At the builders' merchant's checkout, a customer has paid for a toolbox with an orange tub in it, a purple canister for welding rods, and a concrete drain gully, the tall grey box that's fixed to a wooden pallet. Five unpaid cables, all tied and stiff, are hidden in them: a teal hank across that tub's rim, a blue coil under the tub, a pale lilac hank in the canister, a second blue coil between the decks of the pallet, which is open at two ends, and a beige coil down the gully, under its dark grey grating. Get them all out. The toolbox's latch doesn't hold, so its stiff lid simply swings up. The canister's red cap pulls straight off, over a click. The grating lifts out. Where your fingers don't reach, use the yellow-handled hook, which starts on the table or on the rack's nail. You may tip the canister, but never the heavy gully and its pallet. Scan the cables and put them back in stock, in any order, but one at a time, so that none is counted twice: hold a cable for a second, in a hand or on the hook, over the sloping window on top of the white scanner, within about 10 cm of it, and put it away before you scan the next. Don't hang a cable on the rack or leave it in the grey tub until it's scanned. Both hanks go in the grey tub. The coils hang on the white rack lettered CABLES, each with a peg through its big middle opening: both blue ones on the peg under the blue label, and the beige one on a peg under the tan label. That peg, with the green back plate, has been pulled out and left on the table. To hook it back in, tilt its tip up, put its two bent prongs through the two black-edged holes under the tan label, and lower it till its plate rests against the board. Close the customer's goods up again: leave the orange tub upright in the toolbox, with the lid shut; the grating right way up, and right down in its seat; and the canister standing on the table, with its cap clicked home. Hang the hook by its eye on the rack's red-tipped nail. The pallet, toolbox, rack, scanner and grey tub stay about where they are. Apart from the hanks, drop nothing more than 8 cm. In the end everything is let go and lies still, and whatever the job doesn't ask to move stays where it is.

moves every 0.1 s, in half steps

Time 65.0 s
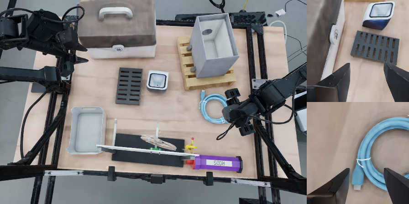C574 R574722294475597492475501597039 L439674341563577513519501402040

R478558495500524498500
R474568493500526498500
R476562497500522500500
R484552499502510500500
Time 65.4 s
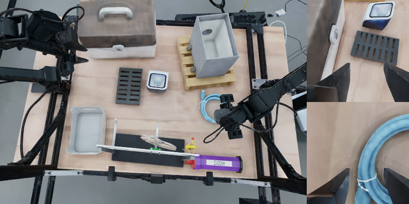C574 R570733293475597496489502599039 L439674341563577513519501402040

R488542501
R494522500
R498508500
R500500500500502500460
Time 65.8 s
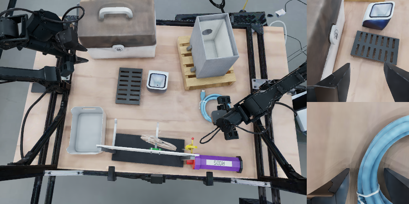C574 R569738293475597496491501600039 L439674341563577513519501402040

R500500500500502500460
R500500500500500500473
R502502502500500500480
R500500500498500500480
